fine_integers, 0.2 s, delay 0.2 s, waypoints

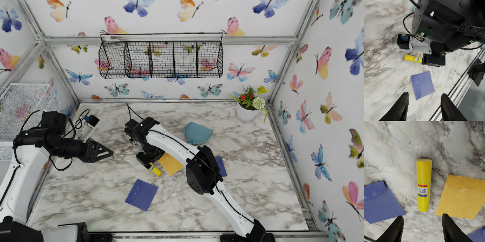R 299 69 78, 0 1 -100, 75 -66 0, 48. L 253 209 248, 30 -68 -67, -56 -69 46, 40. Camera -126 -58 876, 64 0 -77, 0 -100 0
29874,6931,7814,-28535,-12966,-74,4841,25328,20931,24771,23226,-5893,6616,3969

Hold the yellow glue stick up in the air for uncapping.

29817,6485,7626,-28710,-12868,111,4930,25399,20987,24732,23251,-5890,6618,3980
